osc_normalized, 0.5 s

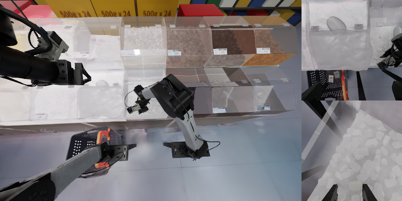R 272 82 -91, -23 39 -89, 87 49 -1, 35. L 277 270 315, 48 -1 -88, -1 -100 0, 92. Camera 52 -1 570, 43 -3 -90, -4 -100 1

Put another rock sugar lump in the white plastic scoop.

[0.001, -0.002, -0.001, 0.010, 0.003, -0.001, 0.60, 0.000, 0.000, 0.000, 0.000, 0.000, 0.000, -1.00]
